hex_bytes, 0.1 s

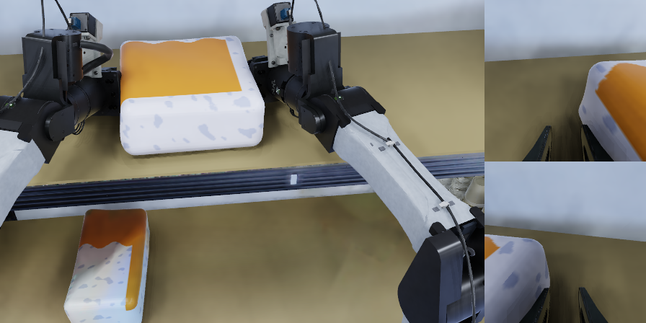R 25 408 800, -40 17 90, 92 5 40, 30. L -217 415 756, 14 30 95, 99 -7 -12, 30. Camera 868, 0 61 80, 100 1 0

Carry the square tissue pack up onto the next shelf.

800800800800800800AB48027FB7FE8047FF806A98
